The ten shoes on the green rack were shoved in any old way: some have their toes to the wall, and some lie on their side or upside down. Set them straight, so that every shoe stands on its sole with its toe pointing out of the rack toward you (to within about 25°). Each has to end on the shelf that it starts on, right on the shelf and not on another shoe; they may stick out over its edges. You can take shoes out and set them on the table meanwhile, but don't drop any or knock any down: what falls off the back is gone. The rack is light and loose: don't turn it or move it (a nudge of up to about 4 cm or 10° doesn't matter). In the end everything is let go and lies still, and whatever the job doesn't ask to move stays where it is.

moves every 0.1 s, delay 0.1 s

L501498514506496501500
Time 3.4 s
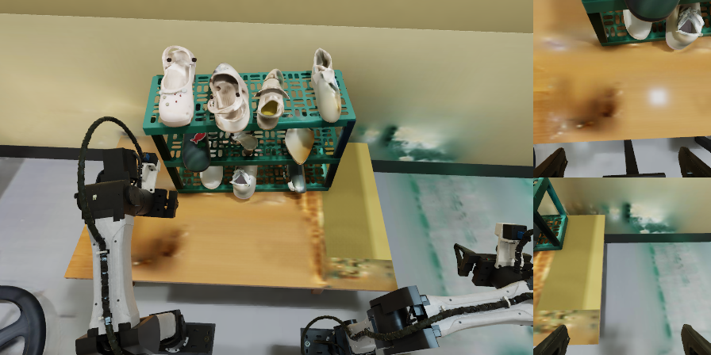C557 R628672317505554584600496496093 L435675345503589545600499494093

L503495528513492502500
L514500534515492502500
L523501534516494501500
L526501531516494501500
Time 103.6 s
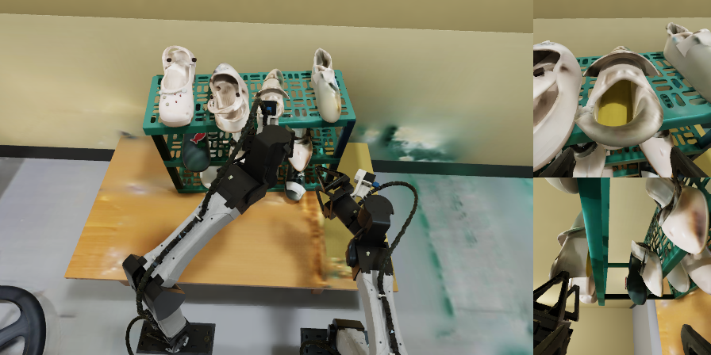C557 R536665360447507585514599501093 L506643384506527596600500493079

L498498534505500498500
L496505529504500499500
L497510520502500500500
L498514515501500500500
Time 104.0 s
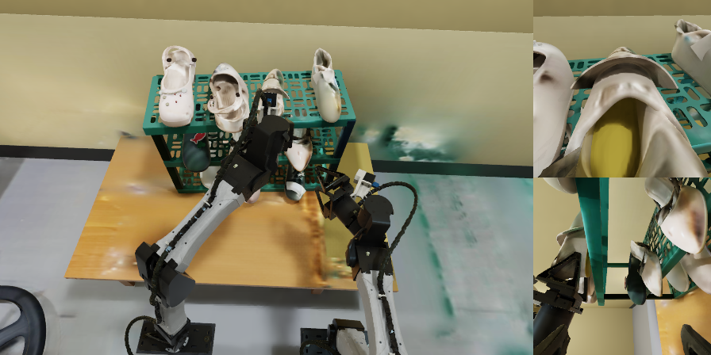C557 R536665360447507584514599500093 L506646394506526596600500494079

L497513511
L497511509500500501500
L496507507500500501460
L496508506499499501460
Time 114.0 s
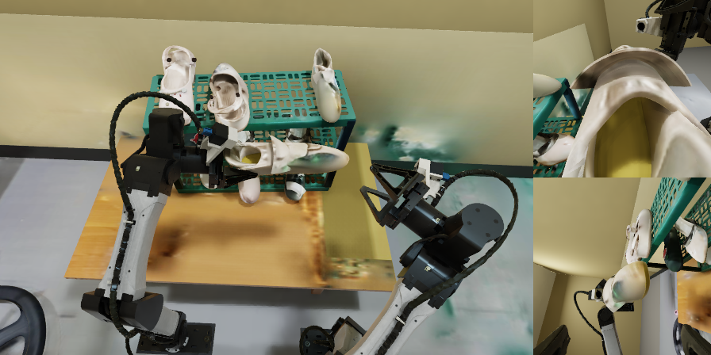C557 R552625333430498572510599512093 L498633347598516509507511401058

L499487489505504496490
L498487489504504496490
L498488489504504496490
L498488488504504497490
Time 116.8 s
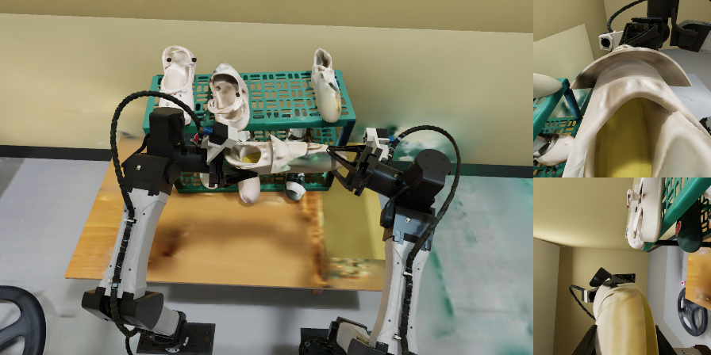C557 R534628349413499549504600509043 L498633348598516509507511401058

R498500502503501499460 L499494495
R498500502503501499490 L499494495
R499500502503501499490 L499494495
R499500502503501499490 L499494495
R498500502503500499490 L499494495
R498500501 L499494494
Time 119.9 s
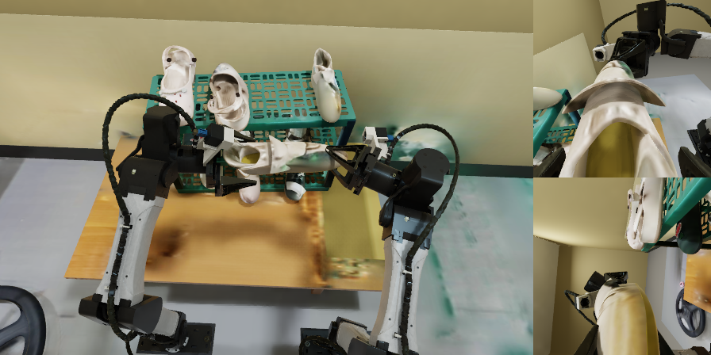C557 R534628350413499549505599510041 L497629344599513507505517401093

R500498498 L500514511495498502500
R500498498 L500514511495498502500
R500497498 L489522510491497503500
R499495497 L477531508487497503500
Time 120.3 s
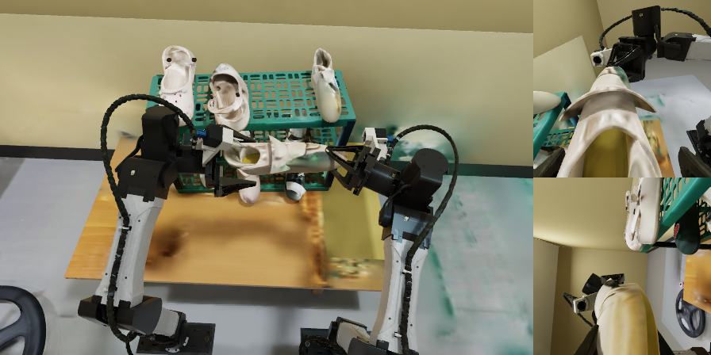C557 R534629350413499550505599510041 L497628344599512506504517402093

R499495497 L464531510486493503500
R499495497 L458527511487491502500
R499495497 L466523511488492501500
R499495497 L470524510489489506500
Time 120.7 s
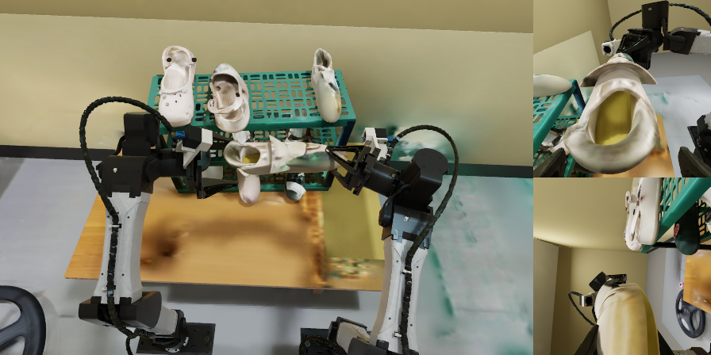C557 R534629351413499550505599510041 L486630345598512514512514402093

R499495497 L472525509490486511500
R499495497 L474523508493485514500
R499496497 L478525509494485516500
R499497497 L475525519494486513500
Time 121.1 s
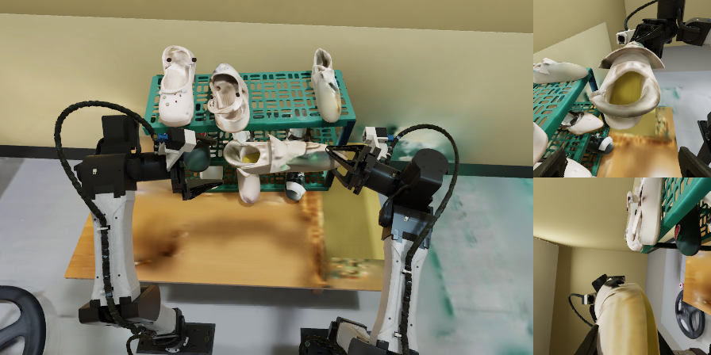C557 R534628351413499550505599511041 L478631346595518525522517404093

R500498497 L469522529496487509500
R500498497 L463519538497487506500
R500498497 L473522534494491504500
R501496502498506501490 L471522536494492501500
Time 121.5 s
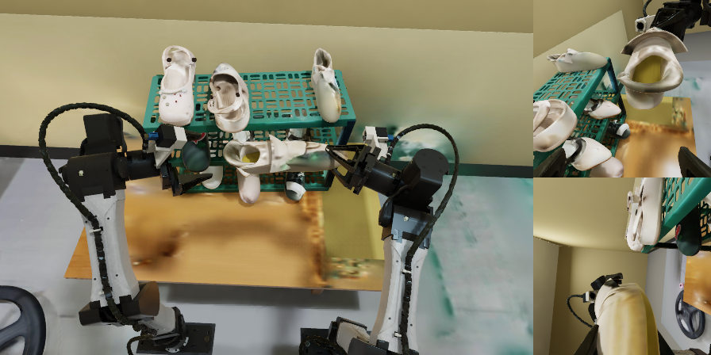C557 R534628351413499550505599511041 L470630351590521537532523408093

R502494507497512503490 L468518536496492499500
R502493507497512503490 L471515531497493499500
R500488507497516504490 L476514527496496498500
R498485507498520505490 L480513522495497498500
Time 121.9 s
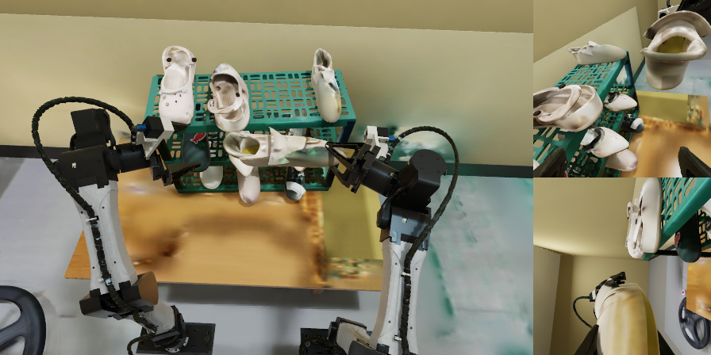C557 R534627352418498557504600509041 L463631358588520544539525411093

R495480507500524507490 L484513518495498498500
R494475506502528507490 L489517514493498498500
R498474506503530508490 L494518511492499498500
R502474508504531508490 L494518511492499499500
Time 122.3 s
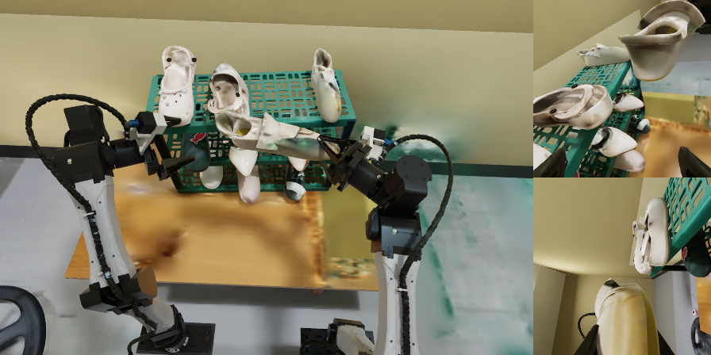C557 R528623353429495570500600508041 L460630361587518545540527413093

R508478512503532508490 L494518510491499499500
R510481513502532508490 L494518510491499499500
R509482510502528507490 L494519510491498499500
R509480505503523506490 L494521511490498498500
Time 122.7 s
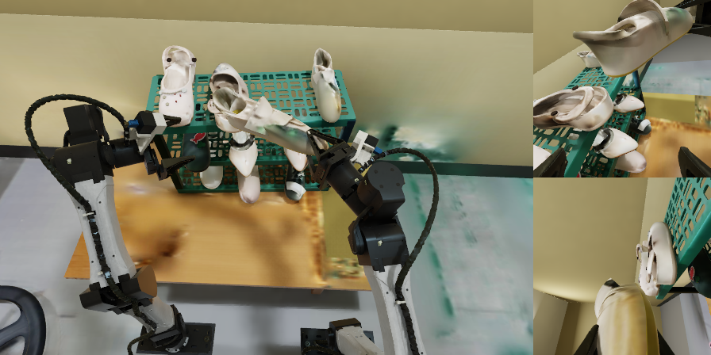C557 R523621356447493585497600506041 L460630360587517545540529413093

R510477501505518505490 L494521511490498499500
R509474499507515505490 L495518509491498499500
R507472498508511505490 L495516508491498499500
R503472496508508505490 L495516508491498499500
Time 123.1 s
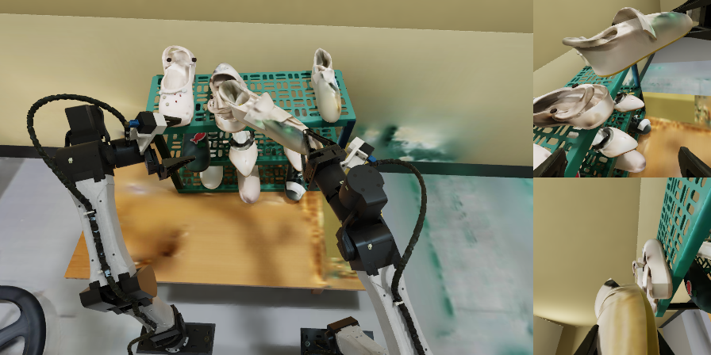C557 R522623357461496592497600503041 L460631361587517545540528412093

R501472496508505505490 L495516508491498499500
R501472496508504504490 L495516508491498499500
R503471496508503504490 L495516508491498499500
R505470496509502504490 L495516508491498499500
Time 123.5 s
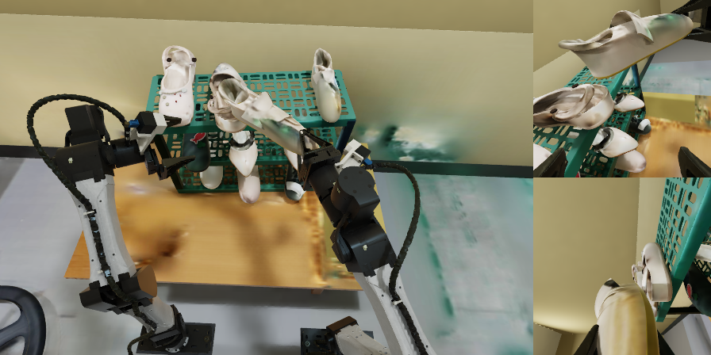C557 R521623358465497593497600503041 L460631361587517545540528413093

R506470495509502504490 L495516508491498499500
R505471494509501504490 L495516508491498499500
R505471494509501504490 L495515508493498499500
R504471494509500504490 L496511506495499500500
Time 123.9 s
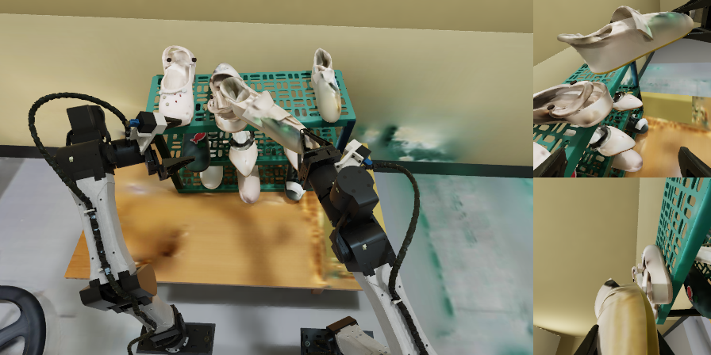C557 R521623358466497594497600503041 L459632362588518545540524412093

R504471494509500504490 L496509505496499501500
R504471494509500504490 L497506504497499501500
R504471494509500504490 L497506504
R504471494509500504490 L497506503
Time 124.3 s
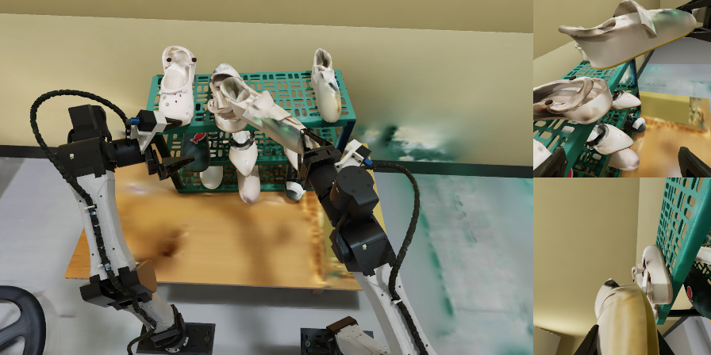C557 R521623358466497594497600503041 L459633362588519544540521411093

R503473494508500504490 L497506503
R502478495507500504490 L497505503
R501486497505500502490 L497505503
R501493499503500501490 L497505503
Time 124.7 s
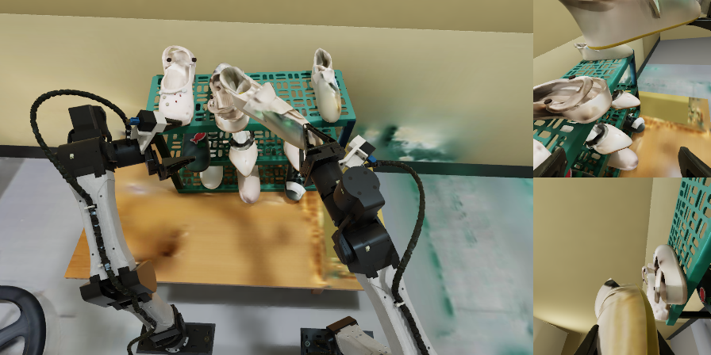C557 R522617357466490594495600508040 L459633362588519544540520411093

R501496500 L497505504
R501496500 L497505504
R500496499 L497505504
R500496499 L497505504
R500496499 L497505504
R500496499 L498505504
R500496499 L498505503
R500496499 L498504503
R501496499 L498504503
R500496499 L498504503
R500496499 L498504503
R508496503502507501490 L498504503
R516495506502515502490 L498504503
R512499510501521501490 L498503502
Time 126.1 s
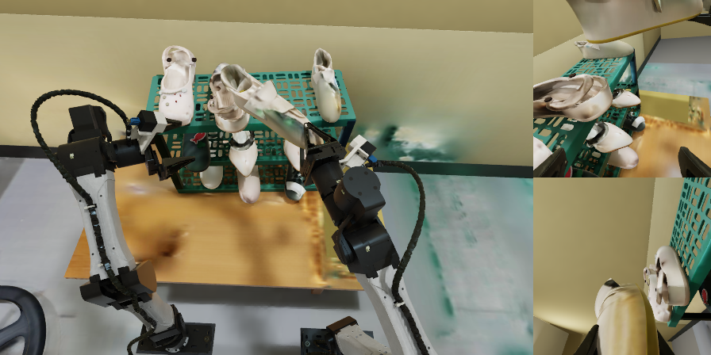C557 R523617357469490594494599509040 L459634363587520544541520411093

R506505513500524500490 L499503502
R501509519499526499490 L499502502
R502511523498528498490 L499502501
R504513526498530498490 L499502501
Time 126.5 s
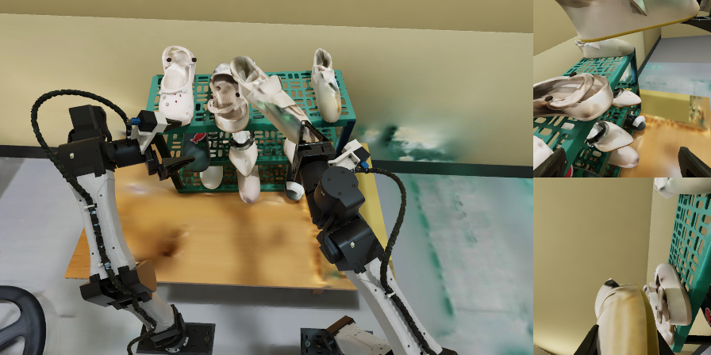C557 R521619361486491599496600509040 L459634363587520544541520411093

R505513525498531499490 L499502501
R503515525498531499490 L499502501
R502518526497531499490 L499502501
R500522528497529498490 L499502501
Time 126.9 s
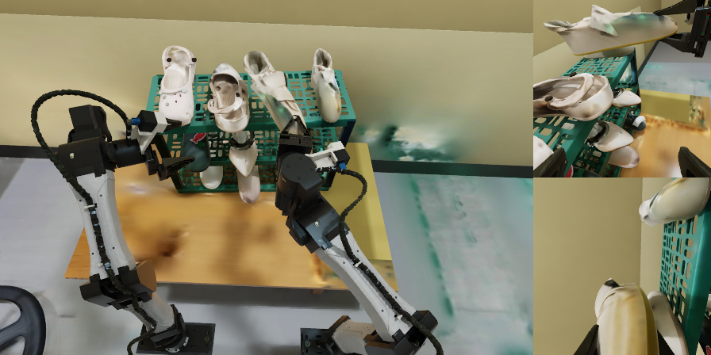C557 R518625370513494599499600506040 L459634363587520544541520411093

R498525528496527497490 L499502501
R500521520496521496490 L499502501
R498521520496518496490
R497522522496517496490
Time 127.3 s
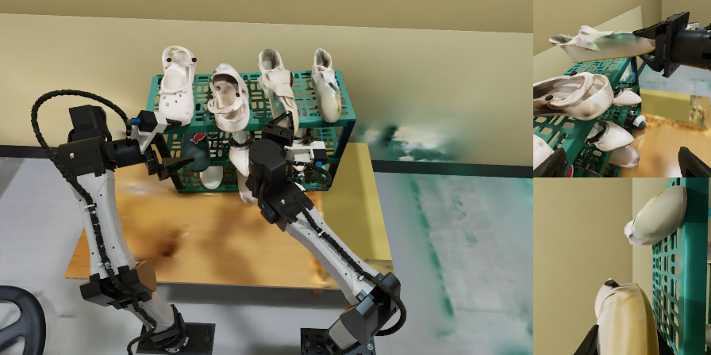C557 R516632380536496593502600503040 L458635363587520545541520411093

R496519522496515496490
R495525523495513495490
R496528523494511494490
R498529518494508493490
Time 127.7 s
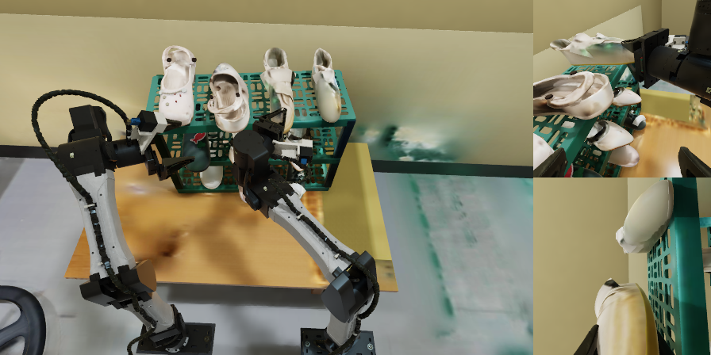C557 R513637388549496587501600503040 L458635363587520545541520411093

R500530514493506493490
R503529508493504492490
R504529505492503492490
R500540507487502488490
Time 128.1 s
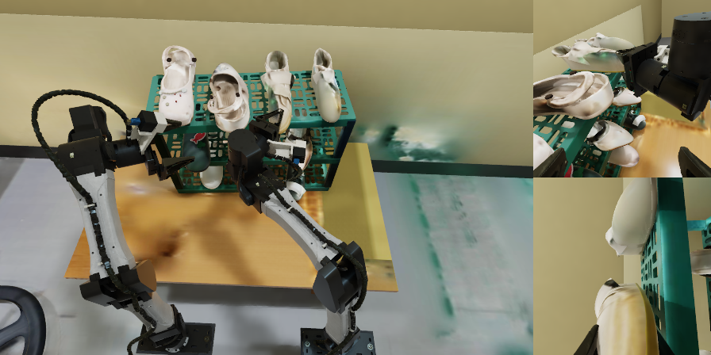C557 R513642391553496585502600503040 L458635363587520545541520411093

R496548510483501484490
R496543509484500485540
R497540508485500486540
R498538507485500486540
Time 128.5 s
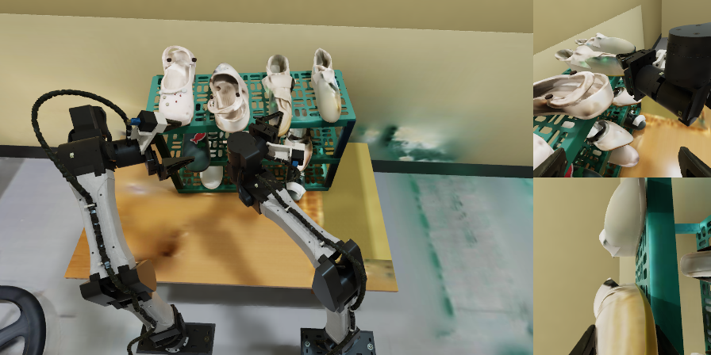C557 R513644391554497584503600502062 L458635363587520545541520411093

R498539507484500485516
R498539507484500485511
R498539507484500485505
R498539507484500485500
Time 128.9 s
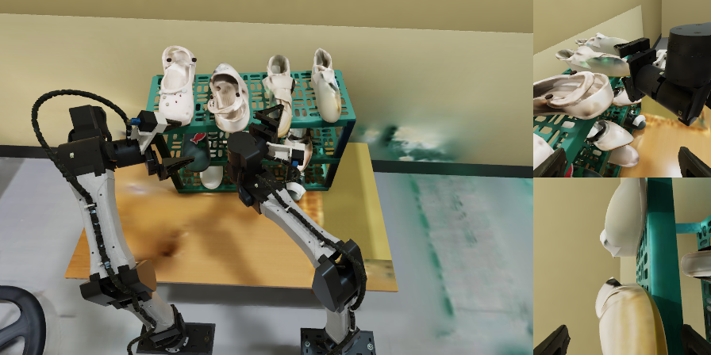C557 R513644391554497584503600502093 L458635363587520545541520411093

R498539507484500485500
R498539507484500485500
R498536507485500486500
R497529506487500488500
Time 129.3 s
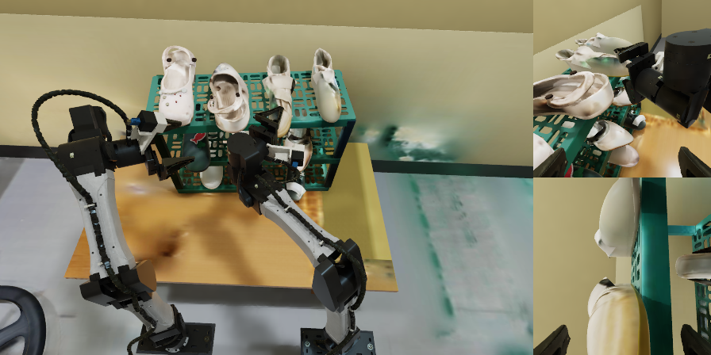C557 R513648392554498584506600498093 L458635363587520545541520411093

R498521503490500491500 L500496504496493502500
R499515501492501493500 L500493508492486504500
R498509494494502494500 L503488510490479504500
R497505487495503494500 L508482509490475504500
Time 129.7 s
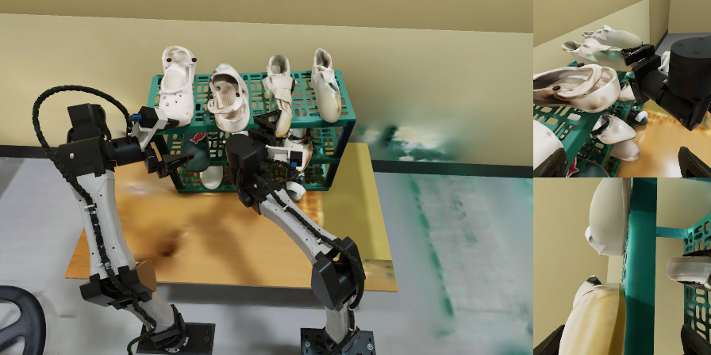C557 R512651393555500584510599494093 L457635366583525550547516413093

R486504477495499494500 L510480508493475502500
R477503468496495495500 L507482510494475500500
R471501463496492495500 L503486513495476499500
R488502465493487494500 L504489515495474498500
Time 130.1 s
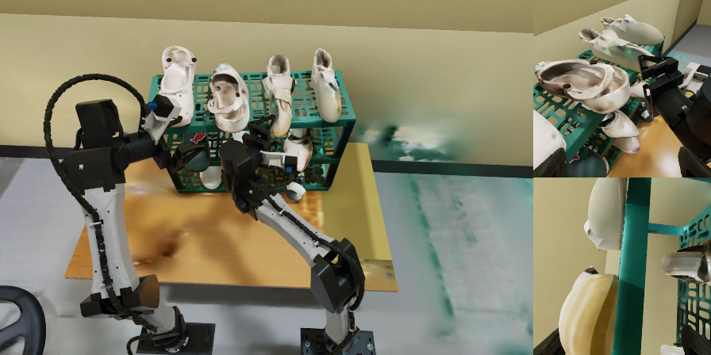C557 R507653388552500585513599492093 L462632367570534563563511423093

R510503469491484494500 L506490515496471498500
R529503479489480495500 L508490513497469497500
R536502488487477497500 L505488512499467497500
R535500495486474497500 L502490512500465496500
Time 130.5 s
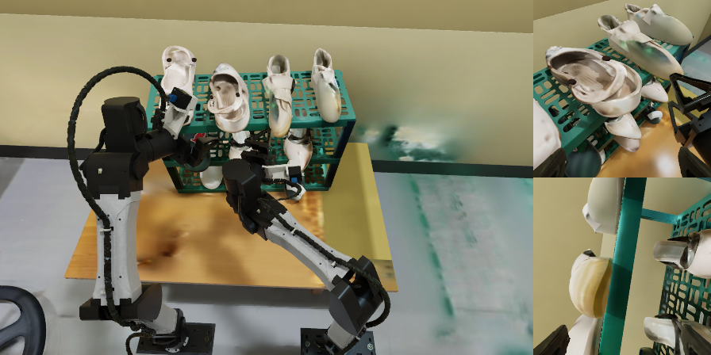C557 R509654380538504592519598488093 L467632371555541573578506438093

R529503497485471497500 L499493512500464496500
R521502496484469497500 L499497512501464496500
R516500494484467496500 L499497511502464496500
R512497491485466496500 L500499511503464496500
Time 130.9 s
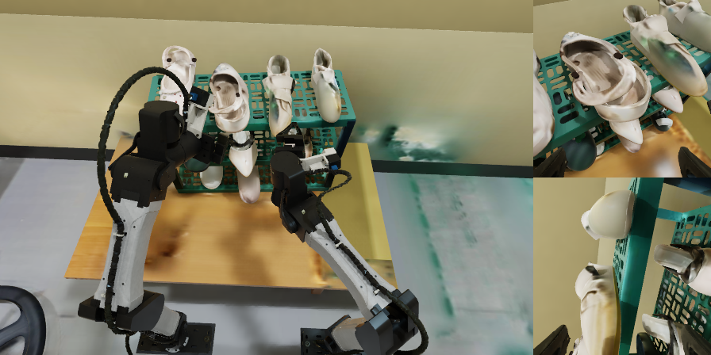C557 R523649380516512598520597485093 L473635373533545583592503461093

R509490488486465497500 L501499511504464495500
R508481483489465499500 L505503512505467495500
R507478479491465500500 L509505510505469495500
R507480477492466502500 L510502507506475496500
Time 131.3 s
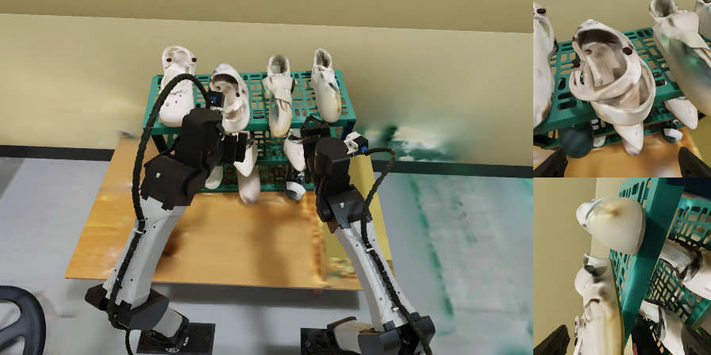C557 R533644381491521597525595481093 L479638374511547588599503486093

R506483476493467503500 L511500505506480496500
R504479476496469503500 L504495503507485496500
R503476478499470503500 L498490501507489496500
R498482481499475503500 L494486500507492497500
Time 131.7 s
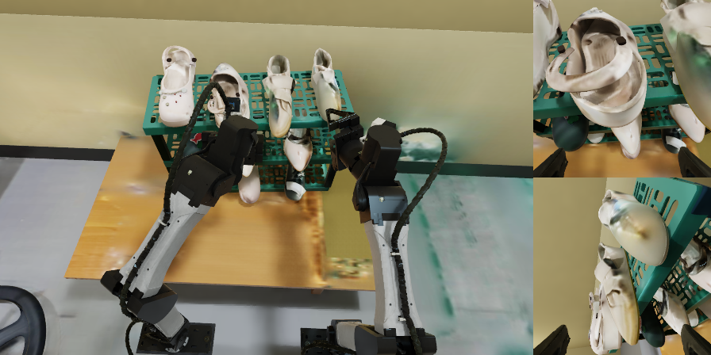C557 R542634377467521592526596487093 L484643375498547588600504501093

R501482483501480502500 L496487500506495497500
R502483484501484501500 L498488500505496497500
R507481486503487501500 L499488500505497497500
R508482488503490501500 L500488500505497497500
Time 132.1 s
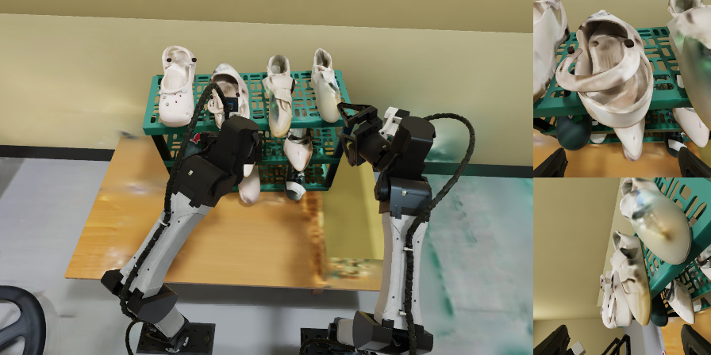C557 R546627375453517587525597495093 L483642376495545589600504504093

R503488489501491501500 L500490500505497497500
R500490491501493500500 L500490500505497497500
R500492492501495500500 L500491500504498497500
R501493492500497500500 L500491500504498497500
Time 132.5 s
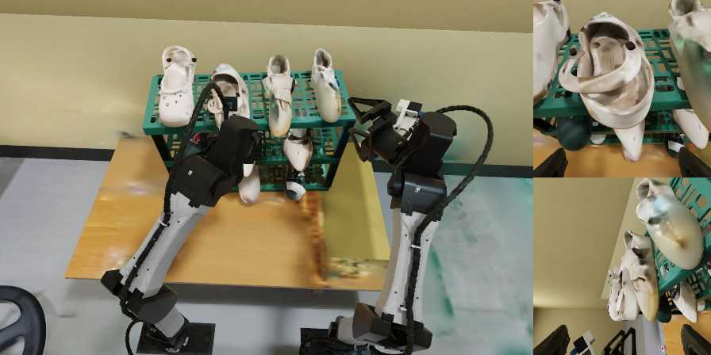C557 R549622373448512584525597501093 L483642376495545589600503504093

R502492493501497500500 L500491500504498497500
R502492494 L501491500504498497500
R502493494501498500500 L501491500504498497500
R501493495 L500491500504498497500
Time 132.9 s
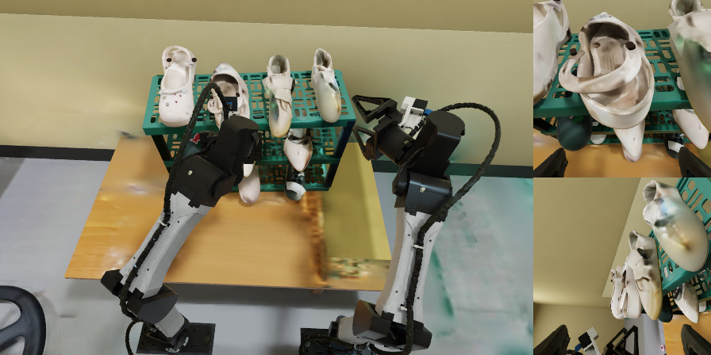C557 R551620373447510584526597504093 L483642376495545589600503504093

R500495495 L500491500504498498500
R499495495 L501491500504498498500
R498498495 L500491500504498498500
R498500496 L500491500504498498500
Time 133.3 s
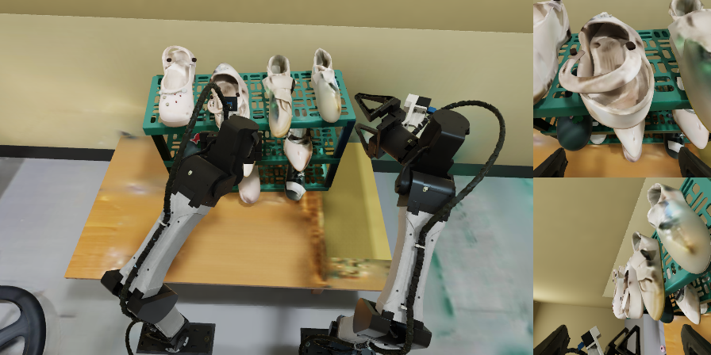C557 R552618372446509584526596506093 L483642376495545589600503504093

R498501496 L501491500504498498500
R498501496 L501491500504498498500
R498501496 L500491500504498498500
R498501496 L500491500504498498500
R498501496 L500491500504498498500
R498501497 L501491500504498498500
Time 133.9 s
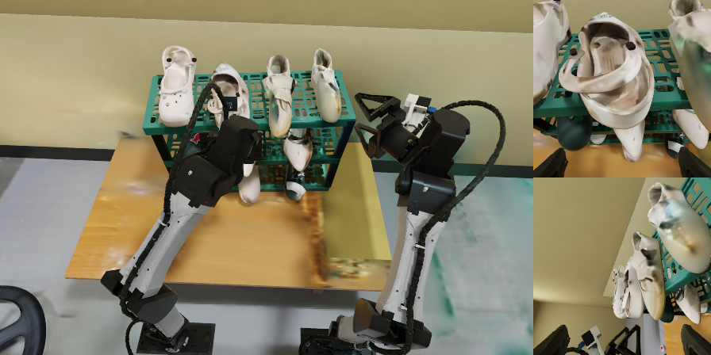C557 R551618372446509584526596506093 L483642376495545589600503504093

R499500497 L501491500504498498500
R499501499 L500491500504498497500
L500492500504498497500
L500492500504498497500
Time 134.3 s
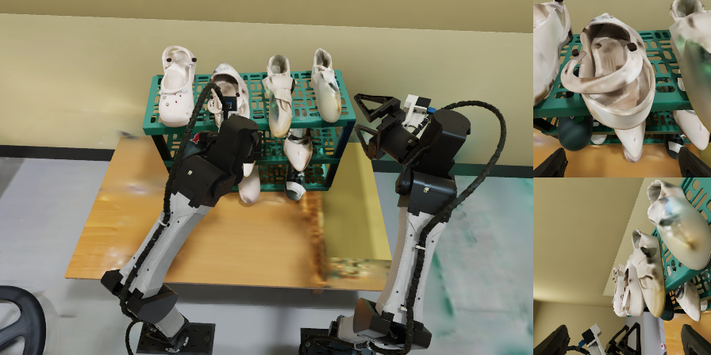C557 R551618371446510583526597505093 L483641376494545589600503505093

L500492500504498498500
L500492500504498498500
L500492500504498498500
L500492500504499498500
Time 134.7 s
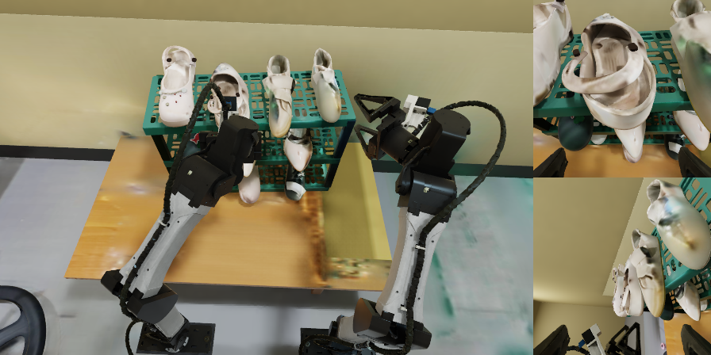C557 R551618371446510583525597505093 L483641376494545589600503506093

L501492500504499498500
L501493500503499498500
L500494499503499498500
L500495499502499498500
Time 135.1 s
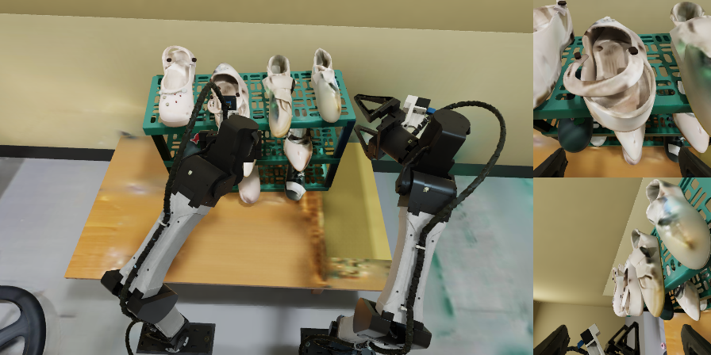C557 R551618371446510583525597504093 L483641376494544590600502506093

L501495499502499498500
L501495499
L500495499
L502493509505501497500
L503491520508503496500
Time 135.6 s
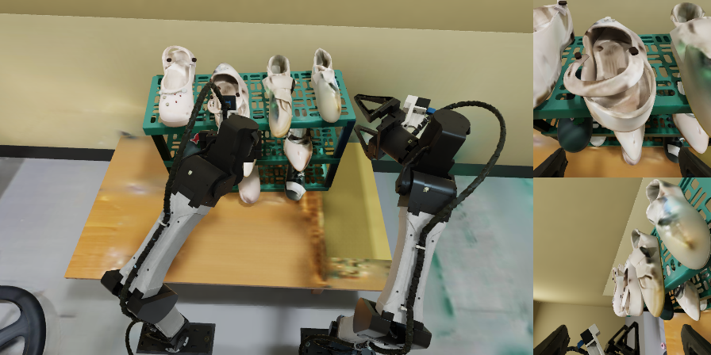C557 R551618371446510583525597504093 L483640376494543590600502506093

L501496532507503497500
L497503541506502498500
L499503533504501499500
L502509528
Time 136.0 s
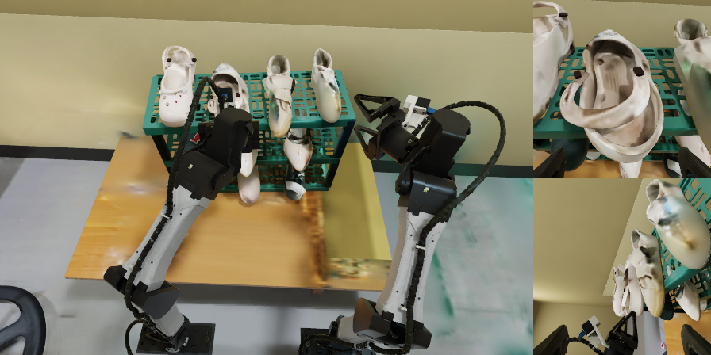C557 R551618371446510583525597505093 L481640384494539592600498507093

L503512523501502500500
L500513518
L499515514
L501513509500502501500
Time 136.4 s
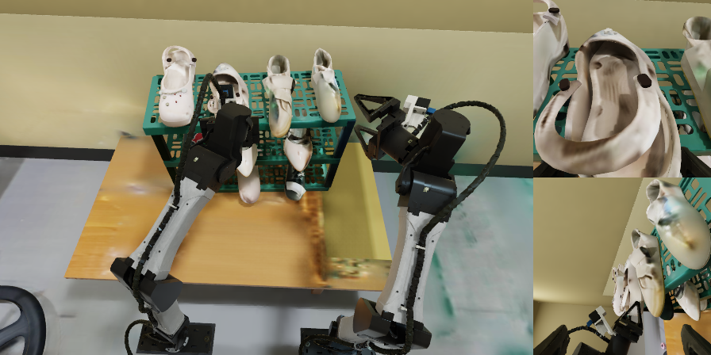C557 R551618371446510583525597505093 L481645391494539592600498507093

L500506505
L500497503502502499460
L499497502502501499460
L499496501502501499460
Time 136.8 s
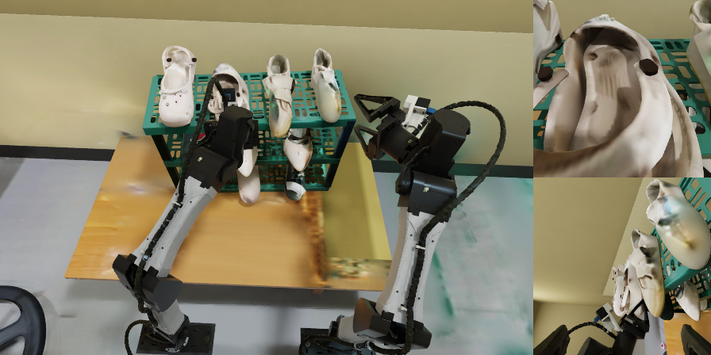C557 R551618371446510583525597505093 L482648392494540591600500507086

L499496501502501500460
L499496501502501499460
L499484498503503499490
L499472495504505499490
L501459488506509499490
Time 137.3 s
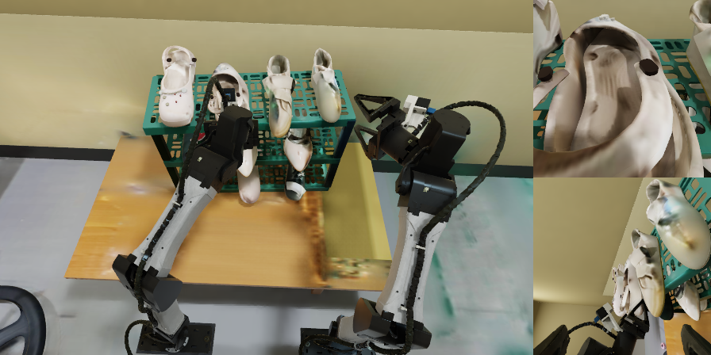C557 R551618371446510583525597505093 L481648392495541591600500506086

L503449483509512498490
L503448481510512498490
L501452470510516499490
L499452459511519499490
